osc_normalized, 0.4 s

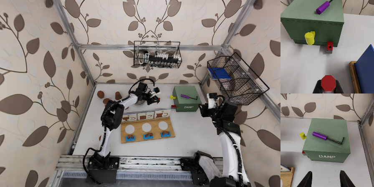R 299 -345 263, 86 7 -50, 9 -100 0, 40. L 428 -75 141, 8 -88 -47, -99 -11 4, 16. Camera -124 55 898, 63 1 -77, 1 -100 -1

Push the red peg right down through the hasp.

[0.000, 0.000, -0.002, 0.000, 0.000, 0.000, 0.14, -0.037, -0.138, -0.154, -0.085, 0.033, -0.065, 0.78]
